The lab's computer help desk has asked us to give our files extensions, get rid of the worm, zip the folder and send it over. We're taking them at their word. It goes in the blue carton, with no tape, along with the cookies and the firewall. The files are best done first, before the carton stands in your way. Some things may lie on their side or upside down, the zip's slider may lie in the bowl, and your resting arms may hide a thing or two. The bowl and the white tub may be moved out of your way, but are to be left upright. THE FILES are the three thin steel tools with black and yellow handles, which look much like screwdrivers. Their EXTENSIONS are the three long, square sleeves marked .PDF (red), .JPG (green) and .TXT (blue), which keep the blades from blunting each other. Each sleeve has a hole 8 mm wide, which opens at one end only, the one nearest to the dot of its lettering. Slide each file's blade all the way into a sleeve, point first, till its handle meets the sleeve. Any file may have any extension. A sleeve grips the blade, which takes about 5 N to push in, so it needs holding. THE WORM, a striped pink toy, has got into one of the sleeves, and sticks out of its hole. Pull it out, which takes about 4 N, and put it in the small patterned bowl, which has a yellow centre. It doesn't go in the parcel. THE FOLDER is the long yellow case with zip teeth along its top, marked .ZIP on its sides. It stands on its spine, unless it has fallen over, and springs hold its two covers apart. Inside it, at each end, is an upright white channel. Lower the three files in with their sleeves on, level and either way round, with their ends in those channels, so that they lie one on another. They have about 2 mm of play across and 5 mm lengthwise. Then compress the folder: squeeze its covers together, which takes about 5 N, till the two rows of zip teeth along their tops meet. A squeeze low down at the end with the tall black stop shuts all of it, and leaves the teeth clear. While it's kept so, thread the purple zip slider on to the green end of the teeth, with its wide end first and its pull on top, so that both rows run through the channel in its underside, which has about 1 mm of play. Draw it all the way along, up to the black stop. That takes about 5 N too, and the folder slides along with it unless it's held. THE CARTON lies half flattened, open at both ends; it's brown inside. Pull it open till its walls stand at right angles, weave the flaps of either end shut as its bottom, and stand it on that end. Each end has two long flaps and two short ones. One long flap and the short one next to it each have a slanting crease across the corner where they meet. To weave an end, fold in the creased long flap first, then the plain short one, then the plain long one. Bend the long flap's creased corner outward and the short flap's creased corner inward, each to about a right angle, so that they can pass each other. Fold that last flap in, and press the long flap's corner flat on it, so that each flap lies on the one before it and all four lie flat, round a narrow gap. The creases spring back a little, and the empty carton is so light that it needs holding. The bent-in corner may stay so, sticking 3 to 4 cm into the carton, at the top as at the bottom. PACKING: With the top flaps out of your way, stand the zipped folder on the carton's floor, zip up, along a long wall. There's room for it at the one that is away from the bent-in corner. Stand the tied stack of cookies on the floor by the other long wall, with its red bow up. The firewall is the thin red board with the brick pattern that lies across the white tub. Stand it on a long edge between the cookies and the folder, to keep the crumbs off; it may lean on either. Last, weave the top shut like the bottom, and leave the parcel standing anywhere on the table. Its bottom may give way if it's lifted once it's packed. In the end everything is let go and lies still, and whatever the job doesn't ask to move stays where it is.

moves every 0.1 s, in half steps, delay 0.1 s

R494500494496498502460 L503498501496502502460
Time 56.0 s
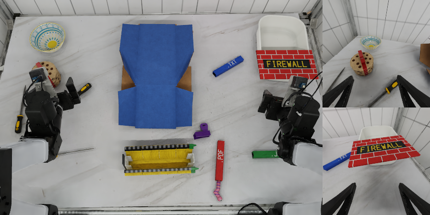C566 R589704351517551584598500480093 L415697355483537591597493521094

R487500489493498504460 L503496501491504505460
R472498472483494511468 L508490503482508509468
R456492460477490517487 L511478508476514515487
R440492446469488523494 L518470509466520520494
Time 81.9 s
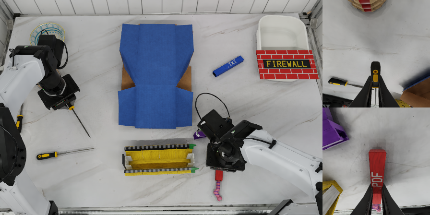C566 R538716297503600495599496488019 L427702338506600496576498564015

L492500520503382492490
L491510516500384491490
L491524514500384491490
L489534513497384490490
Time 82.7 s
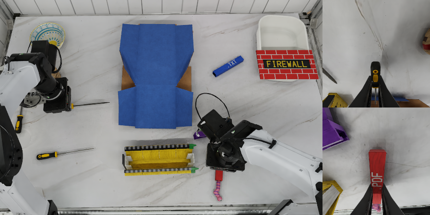C566 R538716297503600495599496488019 L429707340511599502486500599015

L499538514503480496490
L497540511501490497490
L498538510499494498490
L497538508
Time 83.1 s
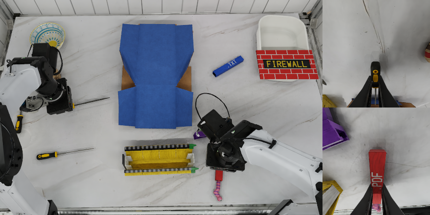C566 R538716297503600495599496488019 L429710342511599505476498597015

L498532505
L497528504
L497524504
L499522503
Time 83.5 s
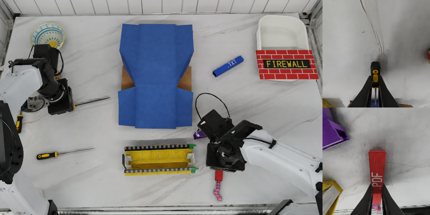C566 R538716297503600495599496488019 L429711342511599506476497597015

L498522501496496497490
L498522501496496497490
L498522501496496497490
L498522501496496497490
L498522501496496497490
L499520498
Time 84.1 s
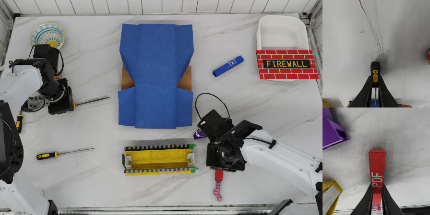C566 R538716297503600495599496488019 L429712343511599506475497597015

L500512500
L500504500
hold
hold
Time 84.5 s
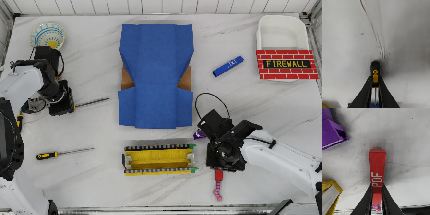C566 R538716297503600495599496488019 L429714342512599505474499597015

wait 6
L501502502499500498528
L501502502499500498528
L500502500500500500522
hold
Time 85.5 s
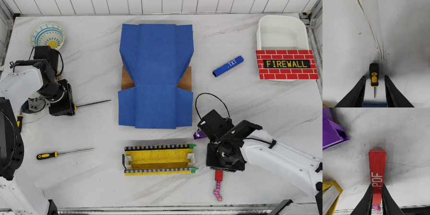C566 R538716297503600496599496488019 L429714343513599505474498596041

L500500496
L500500496
L500500496
hold
hold
L503500496
L503500496
L503500496
L503500496
L503500496
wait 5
R500480500 L498484496
R500462500 L500468496
R493418508501506502490 L516430492503514496500
R487380518505512504490 L532394492511528492500
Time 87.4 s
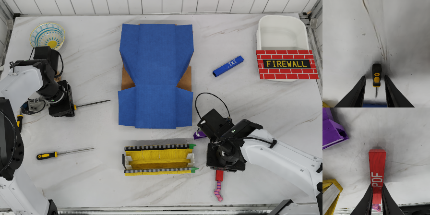C566 R538714297504600495599496488019 L429714341513599502474501596041

R483358527506522508490 L555362498524548485500
R485358524504530507490 L575346497531564481500
R491370516498534505490 L595364486535580477500
R492378515496536505490 L603386477536592474500
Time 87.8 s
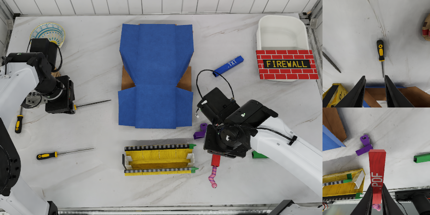C566 R533692304497600502598503479019 L435698338519598506494495600041

R492412515495536503490 L609416472540598472500
R493442517492534502490 L612434472544602472500
R489474522493540504490 L612454472548602470500
R480486535497546508490 L614464480554602469500
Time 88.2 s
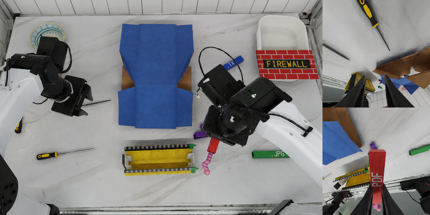C566 R530677309494600503593506464019 L449689330534594506537481591041

R471492547505552513490 L615466487559600466500
R463494558508554516490 L617462490564600464500
R458496570512556519490 L619448494570598461500
R454498576513558520490 L618436496573598459500
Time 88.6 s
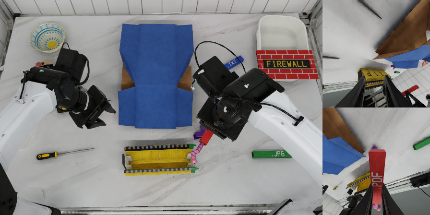C566 R527677315492600504582509443019 L463690322549587501570461560041

R458498570514552518490 L622424495574596456500
R464496564513546516490 L621416490577596453500
R475492547511532512490 L621410486576594451500
R485490535511520508490 L621404486578592447500
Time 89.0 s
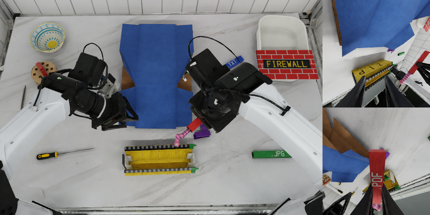C566 R522679324487599509566515427019 L477687318563578495578438513041

R491488525509512504490 L614402489577584448500
R493488522508508503490 L610400494576578446500
R495490521508506503490 L588414503563562453500
R496490518507504501490 L570428508551548459500
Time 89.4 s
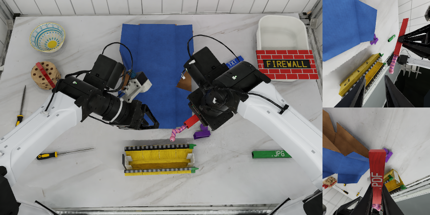C566 R521678326486598511562517423019 L491681314573567487561428467041

R496492518507502501490 L546442514536530470500
R496492518507502501490 L533448516528520476500
R496492518507502501490 L527450517525514480500
R496492518507502501490 L525452518522510482500
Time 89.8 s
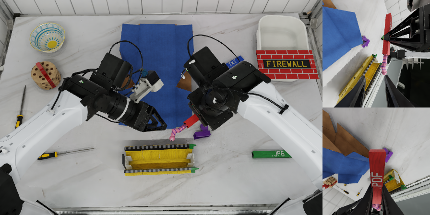C566 R521678326486598511561517423019 L495679314576563483550427453041

R496492518507502501490 L525456516520508483500
R496492518507502501490 L525456516520508483500
R498492517507502501490 L525456516520508483500
R499494512 L525456516520508483500
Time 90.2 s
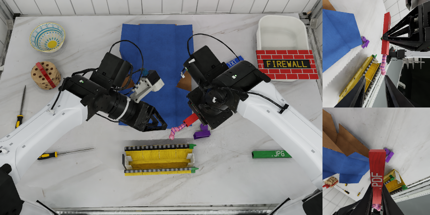C566 R520678327485598512561519423019 L495679314576563483550428452041

R501498506 L525456516520508483500
R502498504 L523456517518508483500
L523456517518508483500
L522456516518508483500
L523456517518508483500
L522456516518508483500
L522456516518508483500
L522458516518508483500
L522458516518508483500
R500500500 L500500500500500500500
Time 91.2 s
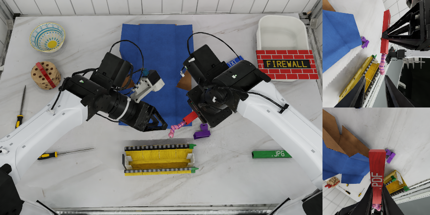C566 R520677328485598514561520423019 L495679314576563483549428452041

hold
hold
L506492508505500497500
L508486511509500495500
L509486513508500494500
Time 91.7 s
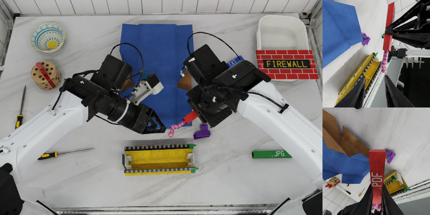C566 R520677328485598514560520423019 L494680313574564481551427455041

L507488510506502494500
L504496503504500498500
L502500499502500499500
hold
L505492504
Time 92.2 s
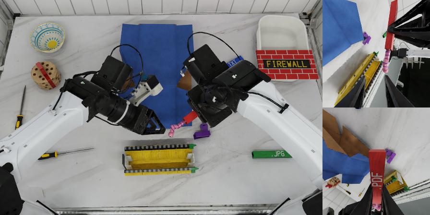C566 R520677328485598514560520423019 L494681312574565481553427456041

L506486508506502494500
L506486508506502494500
L506486508506502494500
L507484510506502494500
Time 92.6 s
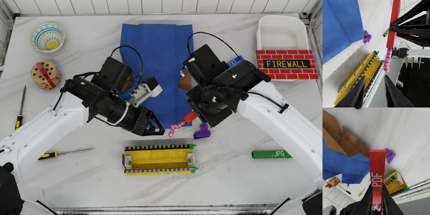C566 R520677328485598514560520423019 L493682311573565480553427457041

L507484510508502494500
L510484511508502494500
L510484511508502494500
L508484511508502494500
L508484511508502494500
L508484511508502494500
L510484511508502494500
L510484511510502493500
L508484511508502494500
L508484511508502494500
L508484511508502494500
L510484511508502494500
L510484511508502494500
L510484511508502494500
L508484511508502494500
L508484511508502494500
L508484511508502494500
L507486510508502494500
L509486509508502494500
L508486507506502494500
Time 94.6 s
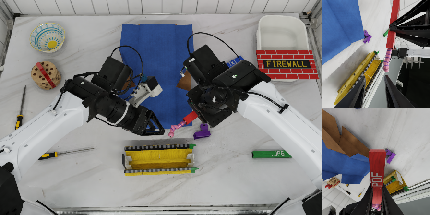C566 R520678328485598514560520423019 L493682312573565480553427457041

L506488508506502494500
L506488508507502496500
L506488508506502494500
L506488508506502494500
L506488508506502494500
L506488506507502496500
L506488506507502496500
L506488506506502494500
L506488506504502495500
L506488506505502497500
L505488504505502497500
L505490504505502497500
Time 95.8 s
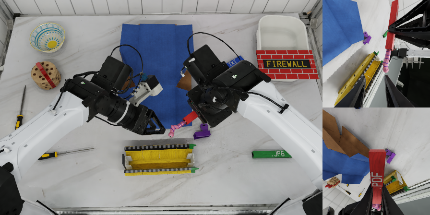C566 R520677328485598514560520423019 L494681312574565481553427456041

L504492503
L504492503
L504492503
L504492503
L504494503
L504494503
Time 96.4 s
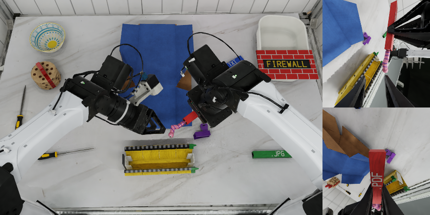C566 R520677328485598514560520423019 L494681312574565481552427456041

L503494501
L503496501
L503496501
L503496501
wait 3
L505484509506500494500
L508476516509498491500
L508474516509498491500
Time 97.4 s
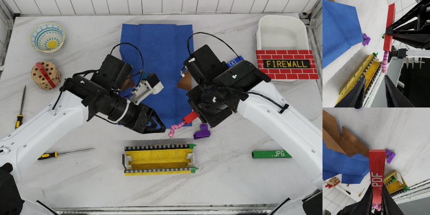C566 R520677328485598514560520423019 L495680313574564482551428454041

L507472517509498491500
L506470515508498489500
L506470515508498489500
L504472512506498490500
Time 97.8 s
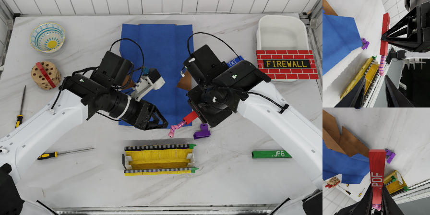C566 R520677328485598514560520423019 L496678316576563485549428451041

L508472507506502490500
L512472501508506489500
L514474497510508488500
L512482496509508491500
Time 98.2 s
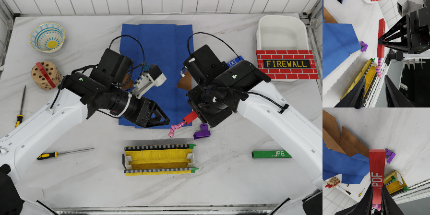C566 R520677328485598514560520423019 L497676317578561486547429448041

L507486496505506493500
L504488495503504494500
L504488498502502495500
L504488498
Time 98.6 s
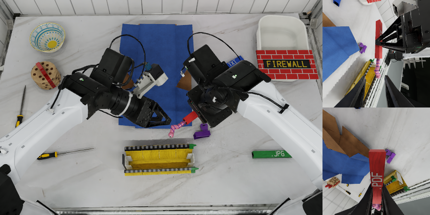C566 R520677328485598514560520423019 L498675317579560486544429445041

L503490496
L503490496
L503490496
L503490496
L503490496
L501490497
L501492497
L501492497
L501492497
L501492497
L501492497
L501492497
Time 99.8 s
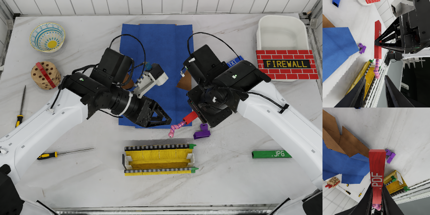C566 R520677328485598514560520423019 L498675317579559486543429445041

L501492497
L499494498
L499494498
L499496498
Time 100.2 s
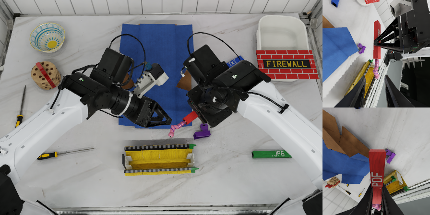C566 R520677328485598514560520423019 L499674317580559486543428445041

hold
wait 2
L505502497
L513508495
L523516492
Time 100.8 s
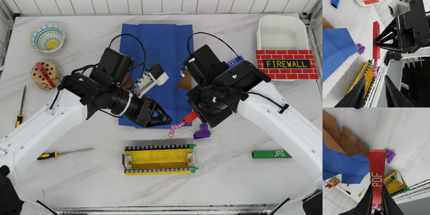C566 R520677328485598514560520423019 L499674317580558486542429444041

L528526492
L520530494497496504500
L515534499496496505500
L513536502497494506500
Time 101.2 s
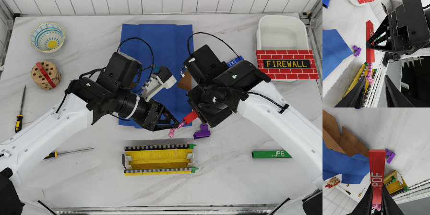C566 R520677328485598514560520423019 L504674315581556484538428442041

L512538505496494509500
L511542503496494509500
L507544505494492510500
L506548506494492510500
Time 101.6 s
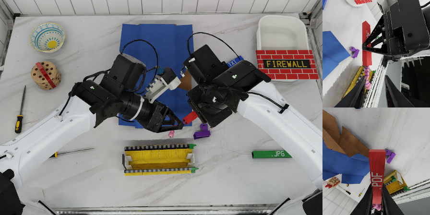C566 R520677328485598514560520423019 L506673314582555484537428441041

L507550505492492511500
L506548506494494510500
L504548507494494510500
L497546508493494513500
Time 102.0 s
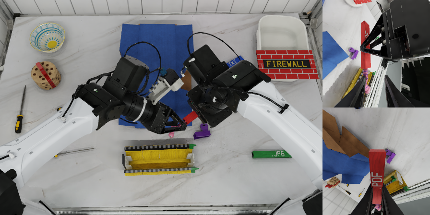C566 R520677328485598514560520423019 L508674313582555485537428441041

L497546506493494513500
L495546507493494513500
L496544505493494513500
L496542505493494513500
L496542505492494511500
L494542506492494511500
L494542506492494511500
L494542506492494511500
L494542506492494511500
L494542506492494511500
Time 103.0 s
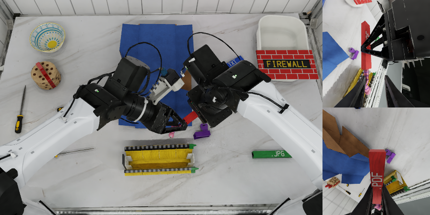C566 R520677328485598514560520423019 L509675314582555485537428441041

L496540505492494511500
L495528503496496509500
L496514502
hold
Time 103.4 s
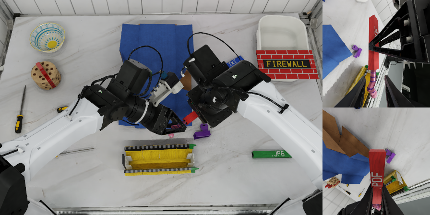C566 R520678328486598514560520423019 L508680314580558485542428444041

hold
hold
L499500498498500501495
L499500498498500501495
L499500498498500501490
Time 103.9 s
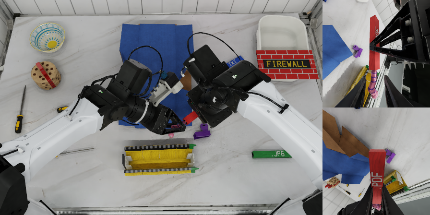C566 R520678328486598514560520423019 L508680314580558486542429444040

L499500498498500501490
L499500498498500501490
L499500498500500500490
L500498500500500500490
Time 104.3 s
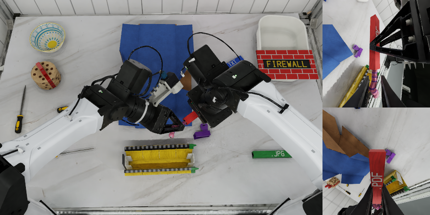C566 R520678328486598514560520423019 L508680314580559486542429444024

L500498500500500500490
L500498500500500500491
L500498500500500500492
L502498499500500500493
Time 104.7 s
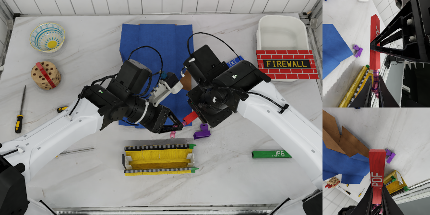C566 R520678328486598514560520423019 L508680314580559486543429444014

L502498499500500500495
L500498500500500500505
hold
hold
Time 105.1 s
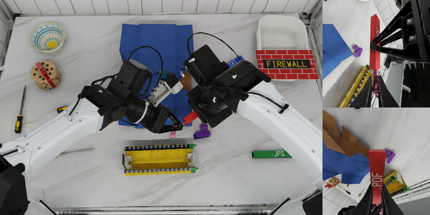C566 R520678328486598514560520423019 L508680314580559486543429444014

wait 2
R508500507503502496490 L496502493496500502500
R518500513505504493490 L490506485493502504500
R525498518507506492490 L483508477491502505500
R534498525508506489490 L477512469488502507500
R537498528508508489490 L470512464488502507500
R538498530508506489490 L463510461489502506500
R529498525507504492490 L462508463491502505500
R523498522505502497490 L463504468495502503500
R515498519504500500490 L464500474500500500500
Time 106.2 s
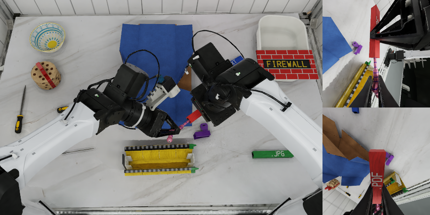C566 R523678329487598514560519422019 L505680311579559485543428445014

R509498513501498502490 L464498478502500499500
R501498506 L474492489504500495500
R502498504 L482484496508502494500
R503500505 L484482495508502494500
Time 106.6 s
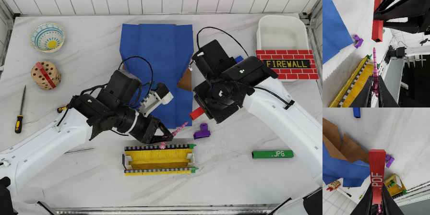C566 R525678331487598515559520422019 L501682307578560484545428447014

R506500508 L482484491508502494500
R506498508 L479484491508502494500
R503498505 L483484493506502494500
L489484497506502494500
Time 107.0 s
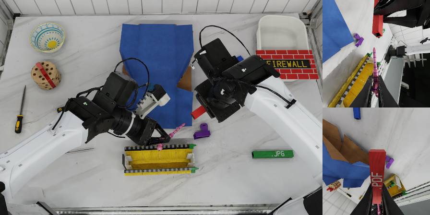C566 R526678332487598515559520422019 L499682306578560484545428447014

L493484499505502493500
L493486499505502493500
L495484498505502493500
L496484500505502493500
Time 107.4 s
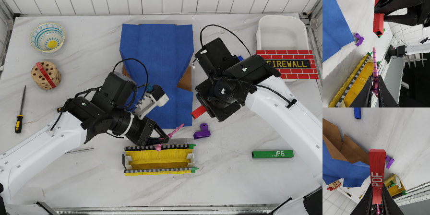C566 R526677332486598515560520422019 L498682306578561485545428447014

L496482500507504492500
R502506499 L496482500507504492500
R502506499 L496482500507502492500
R502506499 L496482500505502493500
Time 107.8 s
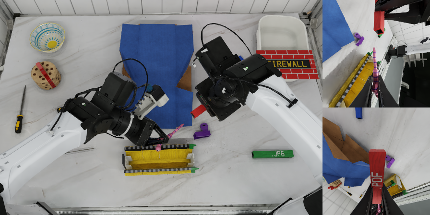C566 R525677332485598515560521423019 L498682306578561484545428446014

R502506499 L496482500505502493500
R502506499 L496482500505502493500
R502506499 L496482500505502493500
R502506499 L481480515512502493500
R499504498 L468480528520502496500
R500504500 L449484545527502499500
L443486555532502501500
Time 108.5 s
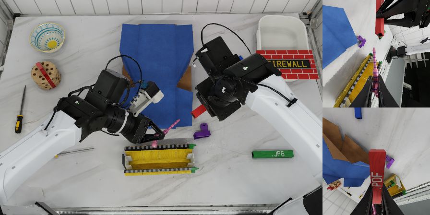C566 R526677332486598515560520423019 L496681308579560488545430444014

L440482561538502503500
L459480547532504501500
L459478547532506506500
L453480552536504508500
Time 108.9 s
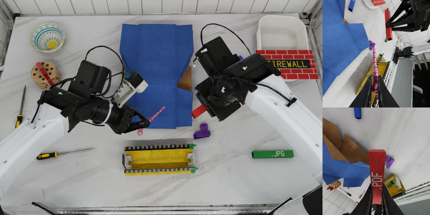C566 R526677332486598514560520423019 L486680318578562497546439436014

L440480566539502509500
L451488553530502509500
L453490552529504512500
L450494556530504514500
